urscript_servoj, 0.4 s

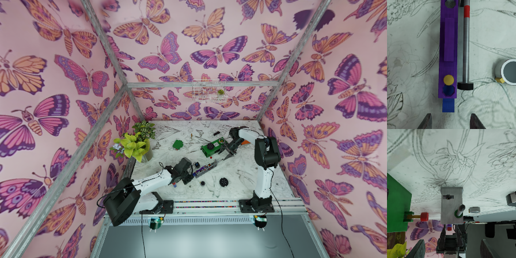R joints 10 120 88 -76 -41 64, 303 -134 85, -35 61 -71, -87 -50 1, 57. L joints -45 71 29 -20 7 14, 178 96 50, 25 -43 -87, -87 -50 0, 37. Camera -114 77 889, 65 0 -76, -1 -100 0
servoj([0.1777, 2.0960, 1.5290, -1.3206, -0.7223, 1.1134]) # right
rq_move(99) # right
servoj([-0.7852, 1.2318, 0.5105, -0.3473, 0.1284, 0.2359]) # left
rq_move(152) # left

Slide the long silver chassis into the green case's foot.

rq_move(95) # right
servoj([-0.7924, 1.3169, 0.4995, -0.2454, 0.1233, 0.2259]) # left
rq_move(150) # left
